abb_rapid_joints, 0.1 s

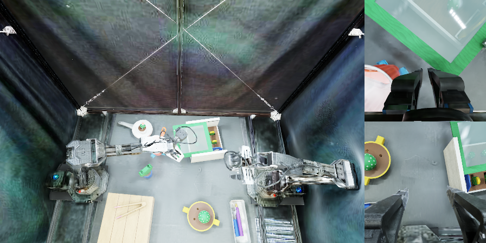R joints -7 -45 35 0 66 -8, 27 -227 267, 5 55 -83, 100 1 7, 53. L joints 15 15 4 12 55 -41, 151 23 100, 23 -20 -95, -65 -76 0, 7. Camera -210 -10 1220, 43 -1 -90, 2 -100 2
T_ROB_R: MoveAbsJ [-6.7,-45.1,34.5,0.4,66.4,-7.9], vmax, fine, tool0;
T_ROB_R: g_MoveTo 53.2;
T_ROB_L: MoveAbsJ [14.8,15.3,4.0,12.3,54.7,-41.2], vmax, fine, tool0;
T_ROB_L: g_MoveTo 6.8;

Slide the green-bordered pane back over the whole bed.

T_ROB_R: MoveAbsJ [-9.0,-47.1,36.5,0.1,68.9,-8.8], vmax, fine, tool0;
T_ROB_R: g_MoveTo 54.0;
T_ROB_L: g_MoveTo 7.6;
